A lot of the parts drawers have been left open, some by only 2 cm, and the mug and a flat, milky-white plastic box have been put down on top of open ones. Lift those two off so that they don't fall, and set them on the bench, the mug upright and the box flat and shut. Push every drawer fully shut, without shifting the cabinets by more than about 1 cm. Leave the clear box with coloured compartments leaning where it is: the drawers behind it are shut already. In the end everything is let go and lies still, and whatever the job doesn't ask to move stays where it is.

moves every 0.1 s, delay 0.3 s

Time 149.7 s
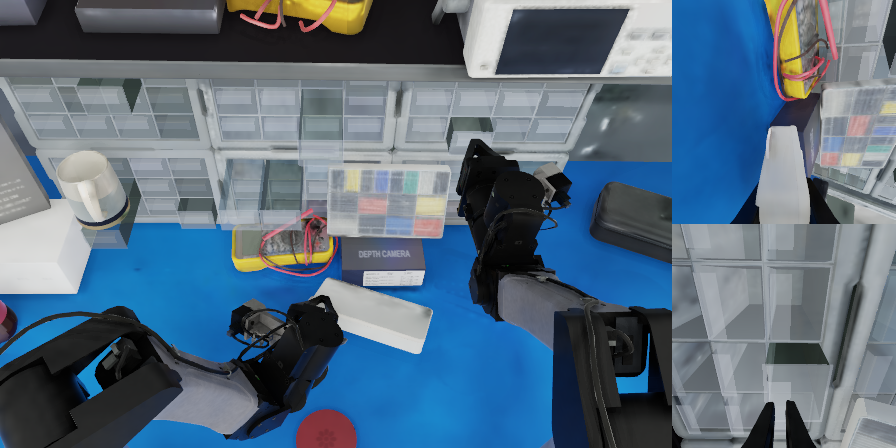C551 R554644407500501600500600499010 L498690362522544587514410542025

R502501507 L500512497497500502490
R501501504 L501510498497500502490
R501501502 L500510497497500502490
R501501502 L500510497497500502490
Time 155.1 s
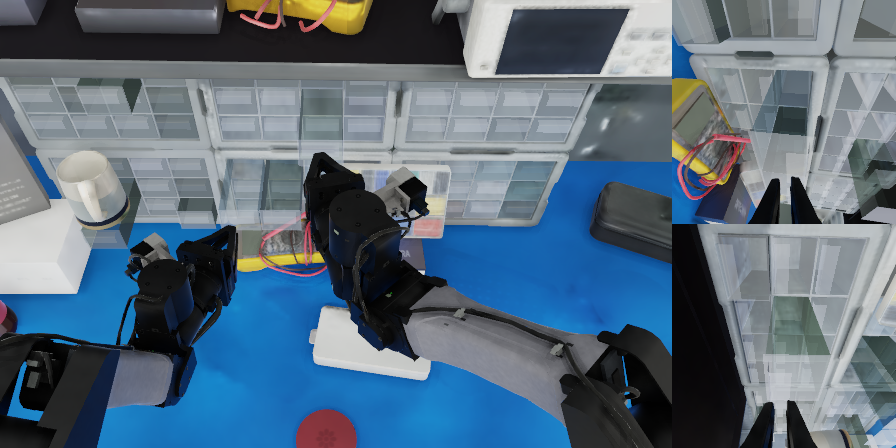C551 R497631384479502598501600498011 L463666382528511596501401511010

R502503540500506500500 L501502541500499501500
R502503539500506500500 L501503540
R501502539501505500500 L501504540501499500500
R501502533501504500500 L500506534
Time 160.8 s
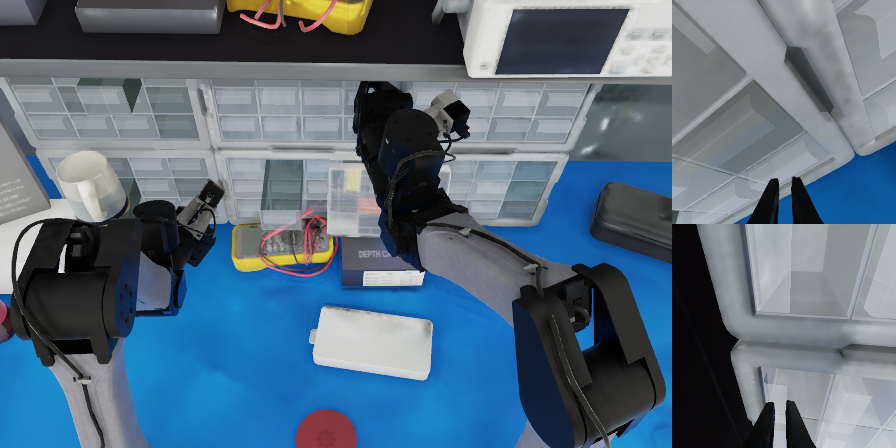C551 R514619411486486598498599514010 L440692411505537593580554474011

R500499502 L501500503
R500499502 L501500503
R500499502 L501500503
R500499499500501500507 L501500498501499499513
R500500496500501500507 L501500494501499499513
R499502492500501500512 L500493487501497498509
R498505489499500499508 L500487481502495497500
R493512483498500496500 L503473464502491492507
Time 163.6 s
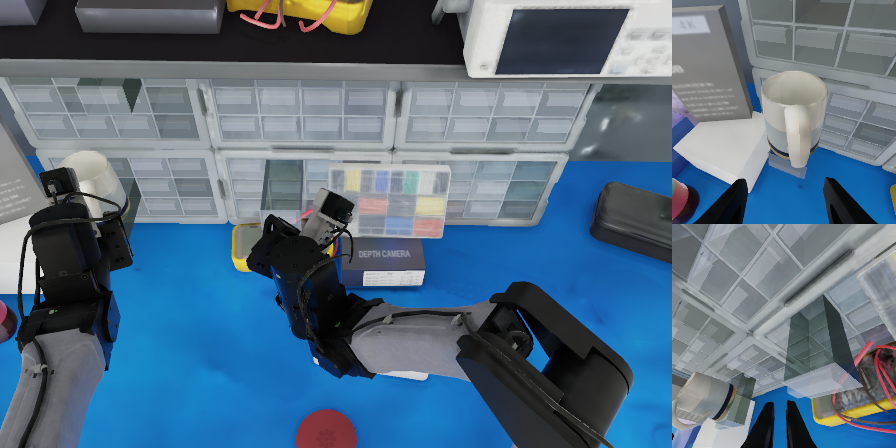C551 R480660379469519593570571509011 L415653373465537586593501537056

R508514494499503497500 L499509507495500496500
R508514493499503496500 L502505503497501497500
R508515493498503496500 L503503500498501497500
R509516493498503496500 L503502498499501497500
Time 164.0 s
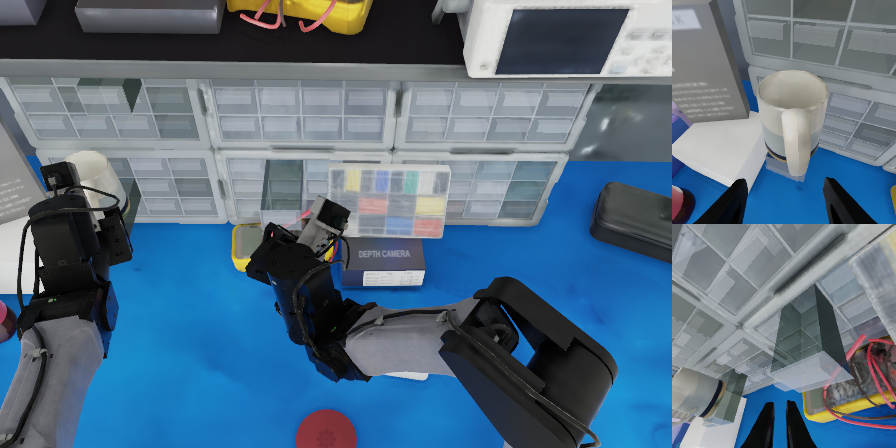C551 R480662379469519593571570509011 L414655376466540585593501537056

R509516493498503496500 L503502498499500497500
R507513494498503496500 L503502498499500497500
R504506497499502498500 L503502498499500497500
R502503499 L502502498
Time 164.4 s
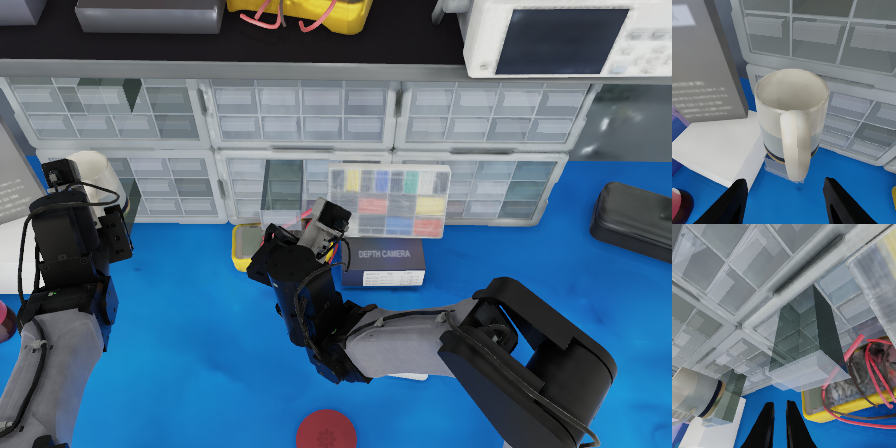C551 R481665378470521593572569508011 L414655377466541585593501537056

R502502500 L502501499
R501502500
hold
L501498500
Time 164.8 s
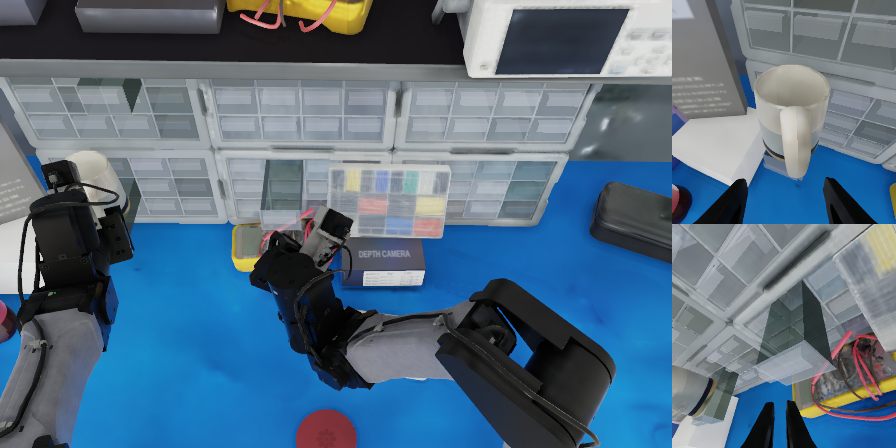C551 R482666377472521594573568506011 L415656377467543584593500537056

L501498500
L500498500
L500498500
L500498500
L500498500
L500498500
L500498500
L500498500
L500498500
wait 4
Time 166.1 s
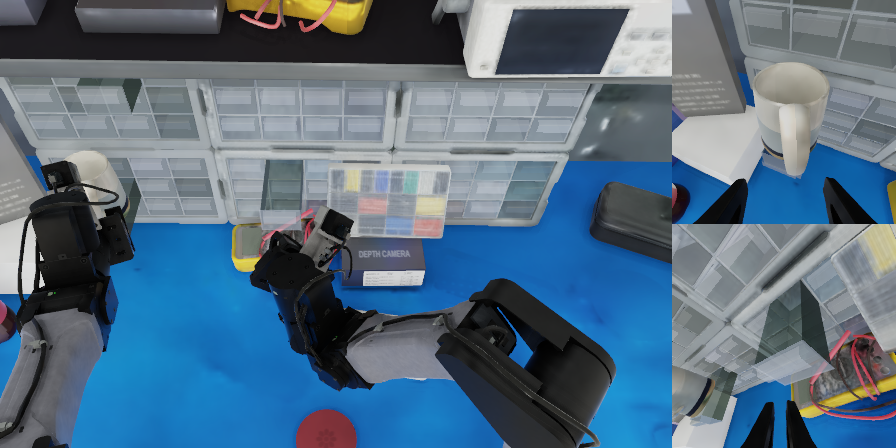C551 R482666377473522594573568506011 L415656376467543584593499537056

R499499504500501500500 L499502506498500500500
R498498509 L498504511496499500500
R497497512501502501500 L496510519494498499500
R496493514501502502500 L493522522491497498500
R496488514502502503500 L492527518490497498500
R498485511503502504500 L493524513491497498500
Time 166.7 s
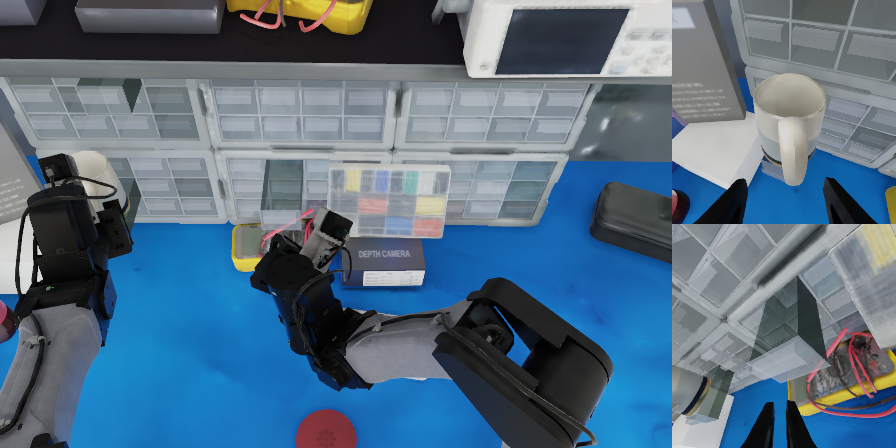C551 R482669377473524593575566505011 L414653380467541585593499537056

R498486508503501503500 L495516507494497499460
R497487507502501503500 L496513503496497500460
R497488507502501503500 L497514500496497500464
R497487507502501503500 L497514499496497500483
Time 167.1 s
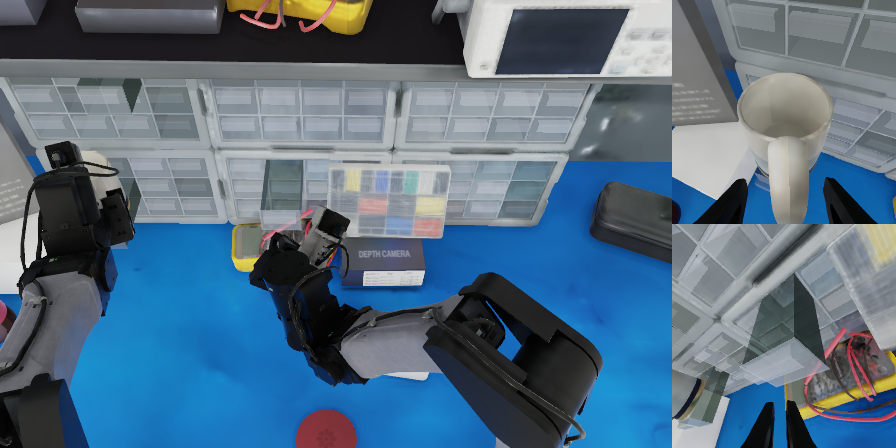C551 R481669379474524594575566504011 L413657385468547582593499537037

R498489506502501503500 L497515499496498500492
R500494504 L497514499495498500491
R500498502 L497514499496498500491
R500499509501502501500 L497514499495498500491
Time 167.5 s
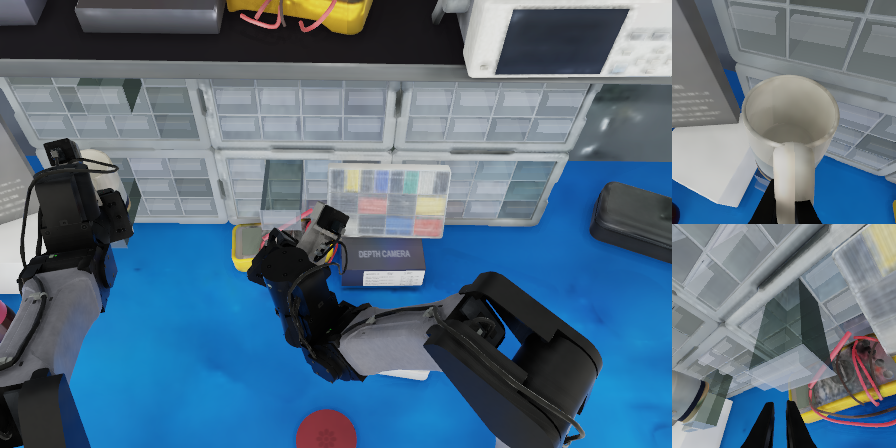C551 R481666380474522594574567504011 L413657385467547582593499537010

R500499516501503501500 L498513497495498501491
R500500529501505502500 L498513496495498501491
R501500536502507502500 L498513494495498501491
R501501541502507502500 L497513494495499500491
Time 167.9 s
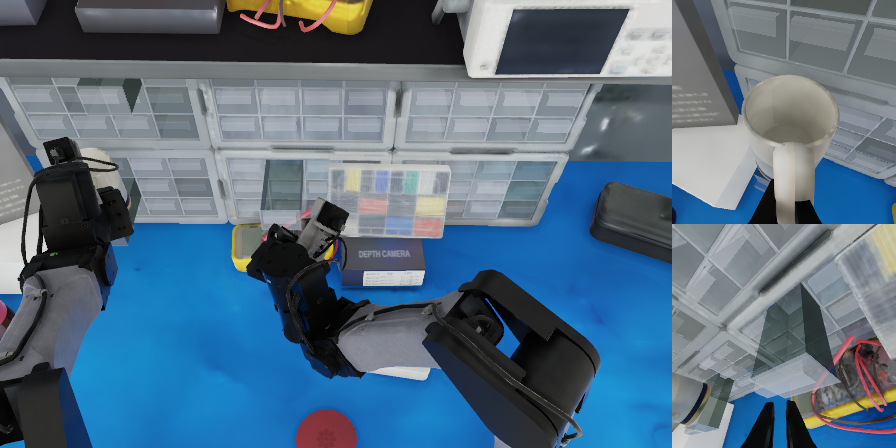C551 R480666383475522594574567503011 L413657386467546582593498538010

R501502541502507502500 L497513494495499500491
R502502540502507502500 L498513495495499500491
R502503539503506502500 L499513495495499500491
R502503532502505502500 L499504495495499500491
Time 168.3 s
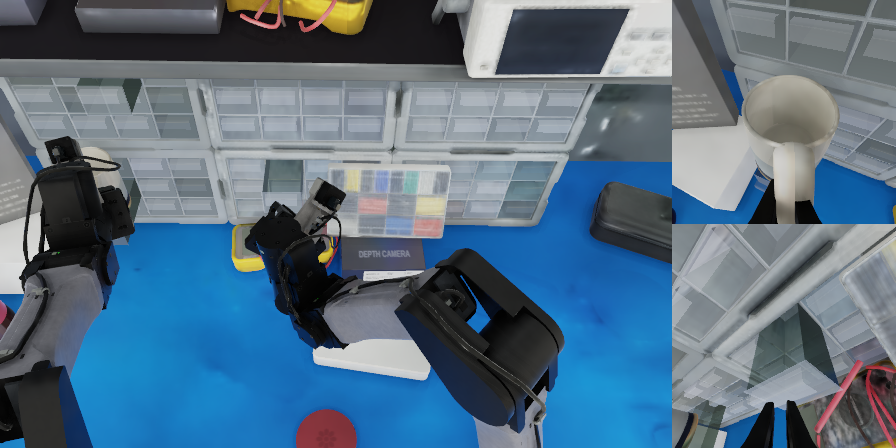C551 R480667396482520596573569499011 L413657387467546582592498538010

R502504527502504502500 L499496494495499500491
R501502519502503502500 L499486495495499500491
R501501514501502501500 L499478495496500500491
R500501508 L499479496
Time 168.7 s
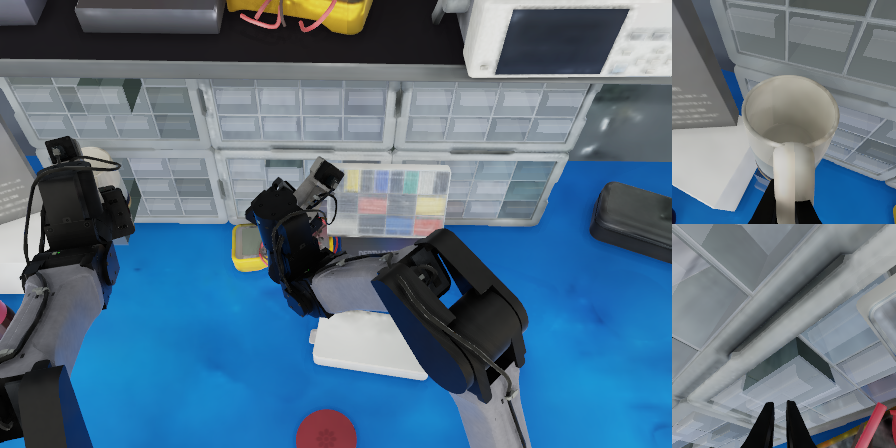C551 R481668408488518598571570496011 L413657386467547582592499538010

R500500504 L499481498
R500500502 L499482500503500501491
R500501502 L500482500504501501491
R500501502 L499482500504501501491
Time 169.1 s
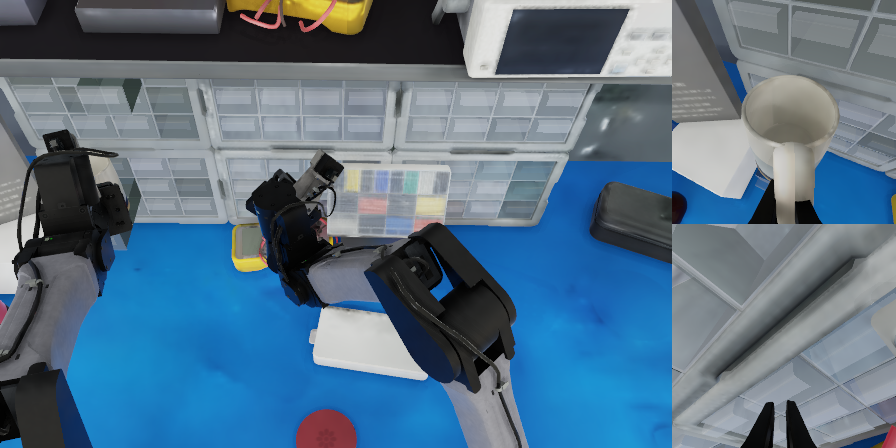C551 R481668411489517598571571496011 L413656385467553578592500539010

R500500502 L499482500504501501491
R500500502 L500483501504501501491
R500500502 L500483501505501501491
R500500502 L500484502505501501491
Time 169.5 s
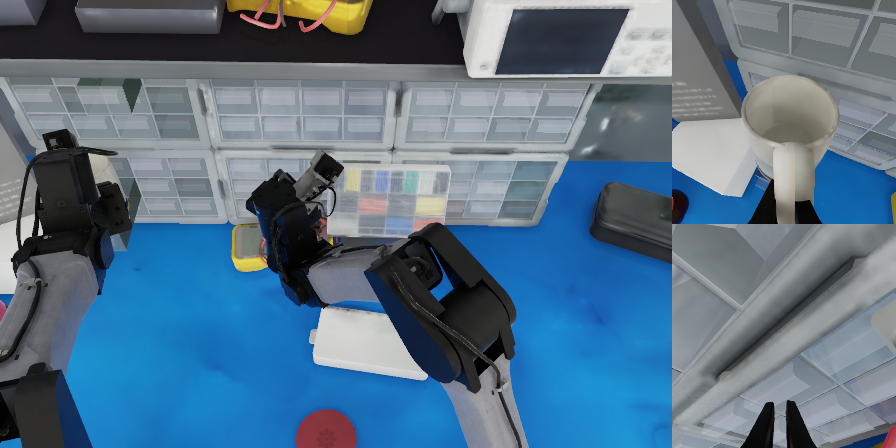C551 R481668411489517598571571496011 L413656385467554578592501539010

R500500502 L500484502505501501491
R500500502 L500485503506501501491
R500500502 L500485503506500501491
R500500502 L500485505506500501491
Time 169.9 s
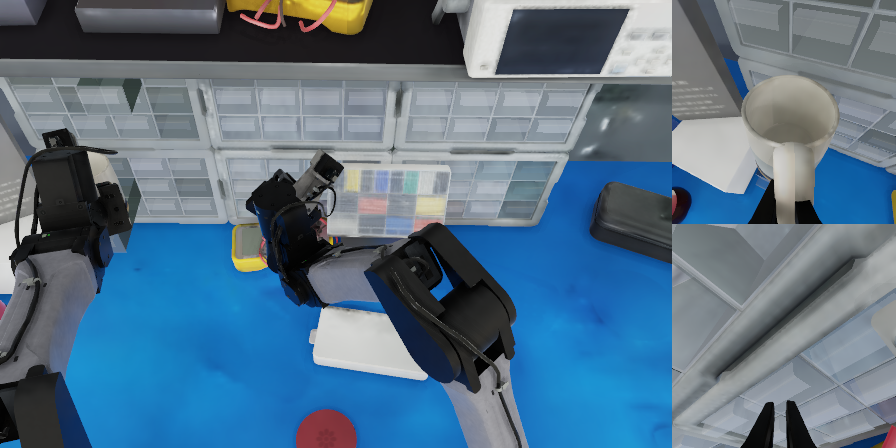C551 R481668411489517598571571496011 L413656384467554577592501539010

R500500502 L501486506506500501491
R500500502 L500486506506500501491
R500500502 L500486506506500501491
R500500502 L500486506506500501491
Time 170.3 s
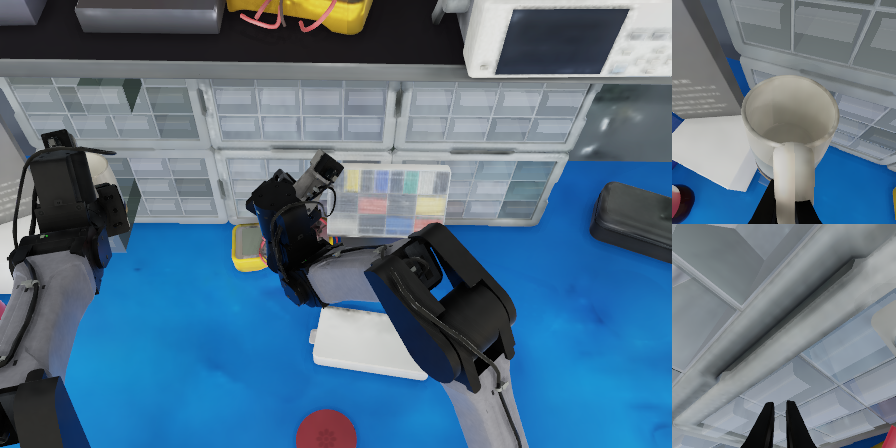C551 R481668411489517598571571496011 L413655384466555577592502539010

R500500502 L500487506506500501491
R500500502 L500488506506500501491
R500500502 L500489506505500500491
R500500502 L500492505504500500491
R500500502 L501495503
R500500502 L501497502
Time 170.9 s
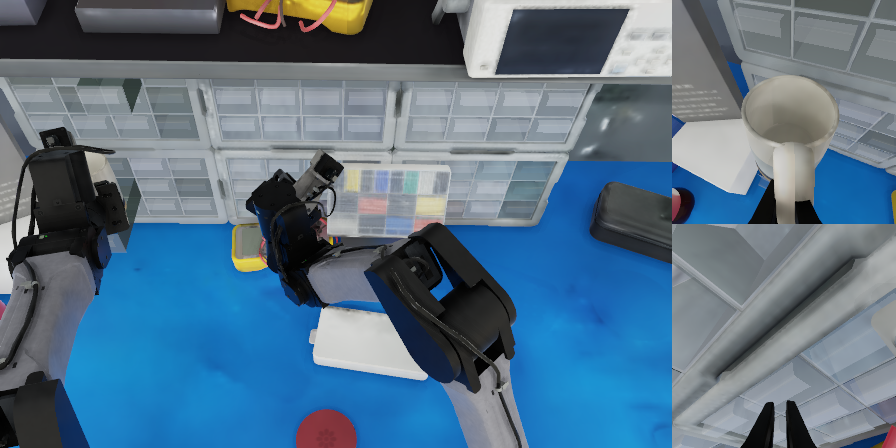C551 R481668411489517598571571496011 L412653384466552578592501539010

R500500502
R500500502
R500500502
R500500497501501501514 L501493496
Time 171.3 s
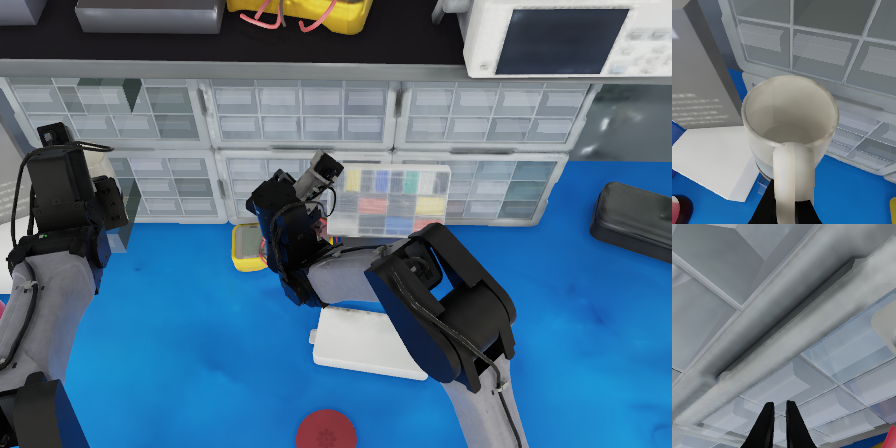C551 R481668411489517598571571496011 L412652385466550579592501539010

R500500492501501501514 L503486492
R501497479501500501508 L508480475
R501493465502498502500 L513481460
R516488449501498502500 L517496456495501498491
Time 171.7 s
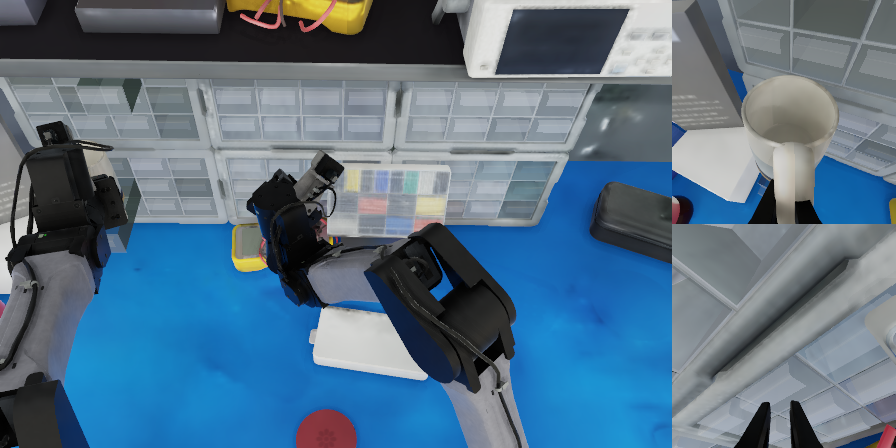C551 R482669411492518598572569493023 L412649385466549580592501539010

R526473438503498504500 L520512460492502498491
R546457442506499507500 L531538467490508497491
R561454450507500508500 L542559470488514497491
R571461460506500507509 L555573469489524497491
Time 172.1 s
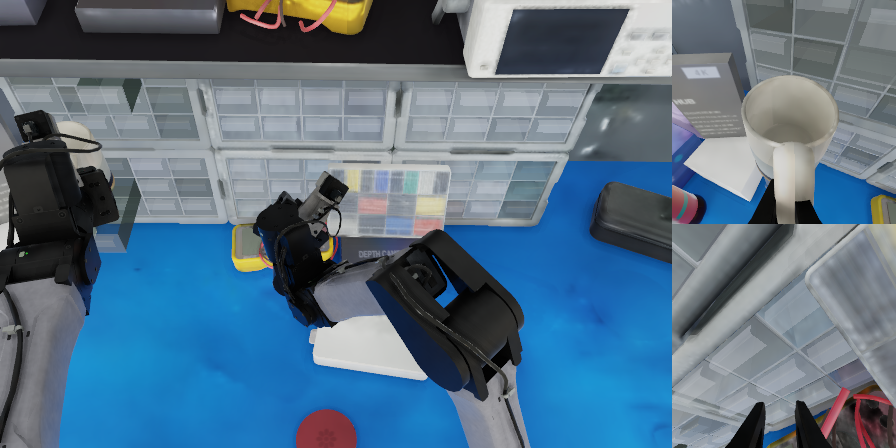C551 R486675399490524597575565491024 L416634375465538586592498538010

R577470468504498505509 L564570471493532498491
R578476475502496504510 L571564474497539498491
R574482477501493502505 L576556479502544499491
R566489481499491499507 L576551483505543499491
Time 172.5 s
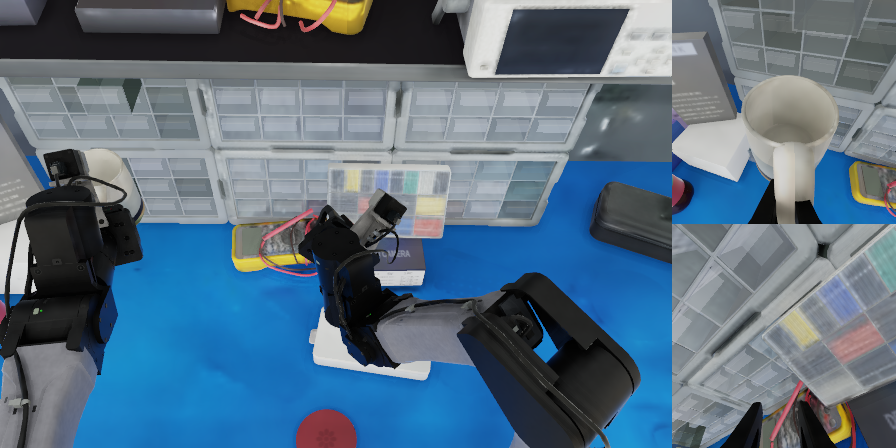C551 R510662386493519598571570491032 L429647365480542589597497523010

R558497482497489497505 L575550484506541499491
R542503484496487497506 L565547486504533500491
R529507485495486497500 L554542488504524500491
R510510486496486497500 L536532493503514500491
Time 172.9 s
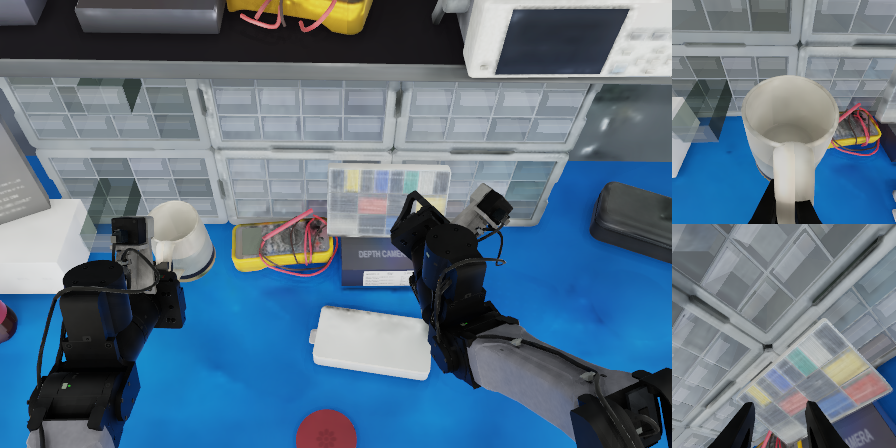C551 R540652384498514599567574491041 L450662358515538591599495485010

R500510487496487497500 L521525497502508500491
R491507488498489498500 L508518500
R489505488499491498500 L502516500
R490502489501493498500 L502517498
